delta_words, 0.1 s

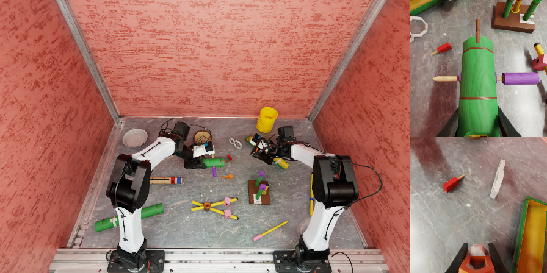R 257 822 563, -58 72 39, 48 -9 87, 21. L 0 783 485, 68 74 2, 5 -2 -100, 38. Camera 883, 1 77 63, 100 -1 0

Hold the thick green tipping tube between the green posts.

R right 37 up 23 near 12 tipaway 4 ccw 1 tipright 4 close 21 L right 23 up 55 near 10 tipaway 1 tipleft 1 close 38
